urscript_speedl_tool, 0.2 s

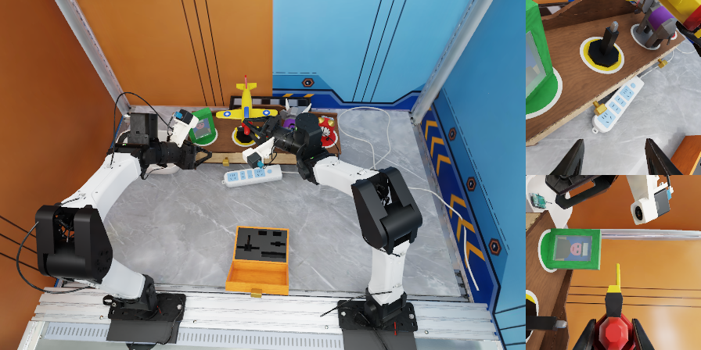R -53 652 581, -88 1 47, -2 -100 -2, 30. L -187 712 535, 67 59 46, 71 -31 -63, 54. Camera 905, -1 84 54, 100 2 0

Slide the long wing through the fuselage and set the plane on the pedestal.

speedl(in_tool([-0.040, -0.037, 0.052, 0.00, -0.12, 0.05]), a=5) # right
rq_move(255) # right
speedl(in_tool([0.002, -0.029, 0.024, -0.08, 0.17, -0.18]), a=5) # left
rq_move(108) # left
